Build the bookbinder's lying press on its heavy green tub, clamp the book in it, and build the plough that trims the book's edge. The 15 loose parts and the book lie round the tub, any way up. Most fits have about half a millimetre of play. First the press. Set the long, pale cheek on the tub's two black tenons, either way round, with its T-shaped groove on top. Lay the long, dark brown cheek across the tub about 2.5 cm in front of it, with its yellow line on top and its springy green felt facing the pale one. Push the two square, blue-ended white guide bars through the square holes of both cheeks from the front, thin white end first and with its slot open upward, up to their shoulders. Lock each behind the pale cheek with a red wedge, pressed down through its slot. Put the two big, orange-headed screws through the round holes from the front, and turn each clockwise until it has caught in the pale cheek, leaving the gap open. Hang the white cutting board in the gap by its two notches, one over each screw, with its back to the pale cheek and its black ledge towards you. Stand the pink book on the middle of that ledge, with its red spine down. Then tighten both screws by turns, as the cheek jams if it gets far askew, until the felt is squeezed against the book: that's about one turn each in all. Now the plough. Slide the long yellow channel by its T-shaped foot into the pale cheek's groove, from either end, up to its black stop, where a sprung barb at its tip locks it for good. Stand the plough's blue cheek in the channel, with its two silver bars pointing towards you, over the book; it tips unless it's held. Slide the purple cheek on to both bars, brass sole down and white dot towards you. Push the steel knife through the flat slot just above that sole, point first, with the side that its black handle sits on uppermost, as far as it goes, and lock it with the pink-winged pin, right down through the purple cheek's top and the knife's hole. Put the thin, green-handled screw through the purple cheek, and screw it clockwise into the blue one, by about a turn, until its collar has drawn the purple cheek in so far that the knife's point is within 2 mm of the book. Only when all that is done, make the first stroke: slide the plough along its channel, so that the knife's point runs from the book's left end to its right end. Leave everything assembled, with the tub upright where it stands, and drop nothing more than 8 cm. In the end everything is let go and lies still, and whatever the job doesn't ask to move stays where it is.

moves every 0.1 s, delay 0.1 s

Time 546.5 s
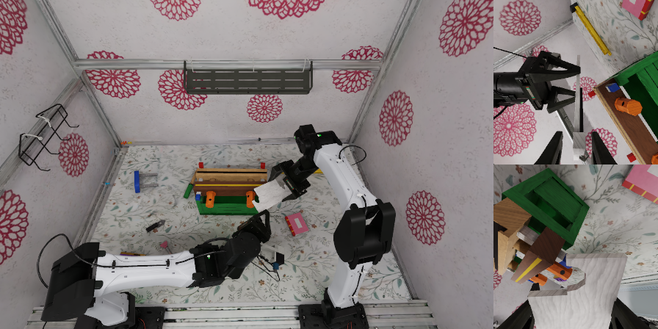C550 R522671365449586499555531422073 L510663339545526586445584503030

hold
hold
L500500500500500500469
L500500500500500500469
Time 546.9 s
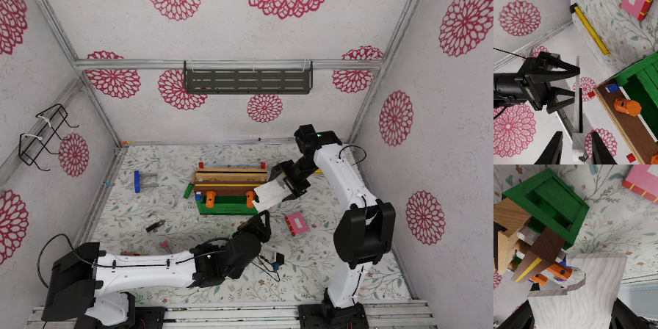C550 R522671365449586499555531422073 L510663339545527585445584503021

L500500500500500500489
L500500500500500500491
L500500500500500499491
L500500500500500500491
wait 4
R501500500500500500514
